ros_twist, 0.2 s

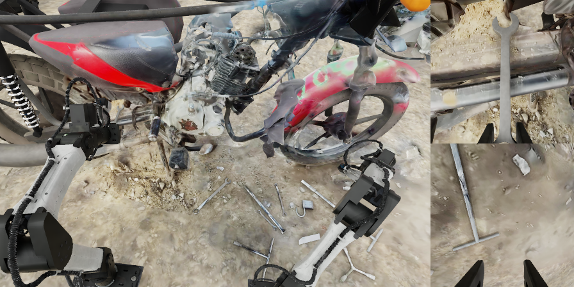R 409 -647 223, 21 -40 -89, 64 -63 43, 35. L 408 345 442, 77 8 -63, 11 -99 1, 20. Camera -111 -57 1040, 64 4 -76, 10 -99 3

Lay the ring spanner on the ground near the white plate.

right_twist: {linear: {x: 0.002, y: -0.006, z: 0.102}, angular: {x: -0.10, y: -0.15, z: 0.00}}
right_gripper: {position: 0.036}
left_twist: {linear: {x: -0.021, y: -0.001, z: 0.021}, angular: {x: 0.01, y: -0.06, z: 0.01}}
left_gripper: {position: 0.000}
